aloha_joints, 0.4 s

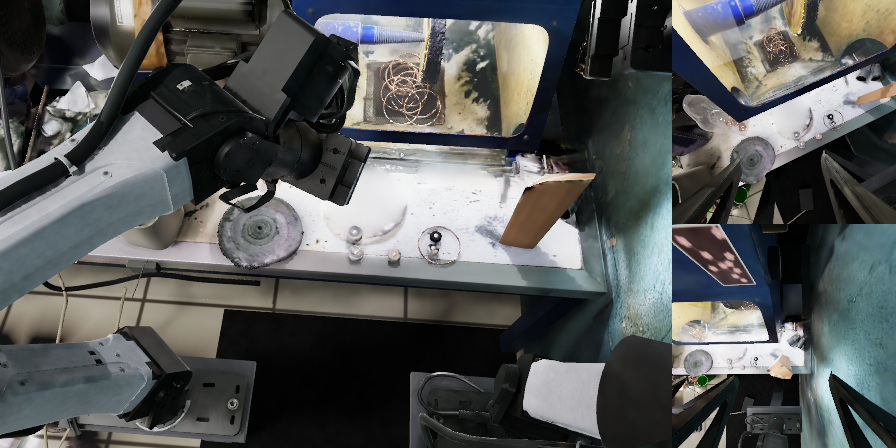R joints -13 78 100 -84 -6 -10, 279 -256 323, 49 0 -87, -2 -100 -1, 92. L joints -40 68 58 -46 -7 -13, 249 31 191, 51 -26 -82, -42 -91 2, 78. Camera -85 -8 680, 46 3 -89, 7 -100 0
[-0.690, 1.189, 1.012, -0.810, -0.123, -0.224, 0.85, -0.229, 1.355, 1.741, -1.460, -0.103, -0.177, 1.00]

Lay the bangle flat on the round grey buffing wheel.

[-0.856, 1.323, 0.936, -0.590, -0.186, -0.276, 0.85, -0.229, 1.355, 1.741, -1.460, -0.103, -0.177, 1.00]
